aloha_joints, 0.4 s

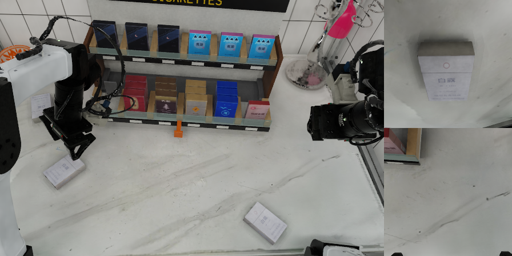R joints -8 63 66 -63 -3 -7, 264 -333 221, 50 -2 -87, -2 -100 1, 70. L joints -14 114 90 -83 -10 31, 306 257 96, -24 25 -94, -73 -69 1, 77. Camera -120 3 742, 59 -7 -80, -5 -100 5
[-0.246, 1.982, 1.575, -1.447, -0.179, 0.538, 0.84, -0.138, 1.101, 1.151, -1.093, -0.052, -0.115, 0.75]

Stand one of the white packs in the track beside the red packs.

[-0.244, 2.001, 1.510, -1.311, -0.177, 0.523, 0.91, -0.138, 1.101, 1.151, -1.093, -0.052, -0.115, 0.76]
